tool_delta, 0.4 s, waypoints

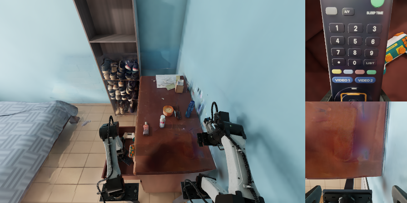R 306 639 298, 0 97 25, 100 0 2, 92. L -271 1073 369, -14 98 16, 55 -5 83, 50. Camera 839, 0 72 70, 100 0 0

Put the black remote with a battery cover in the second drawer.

R500500500500500500501 L462475612510500467489
